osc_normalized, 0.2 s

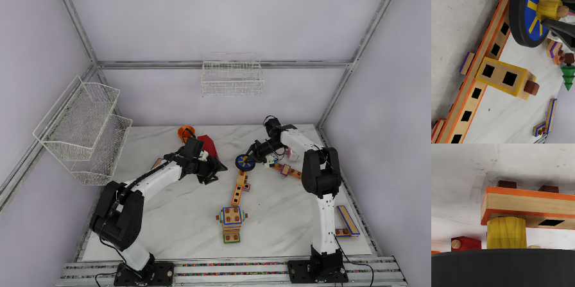R 448 -95 85, -2 72 -69, -99 6 9, 24. L 332 31 148, 20 -71 -68, 29 -62 73, 55. Camera -127 62 878, 65 -1 -76, -2 -100 0

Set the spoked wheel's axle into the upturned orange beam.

[-0.004, -0.005, -0.027, 0.000, 0.000, 0.000, 1.00, 0.000, 0.000, 0.000, 0.000, 0.000, 0.000, -0.18]
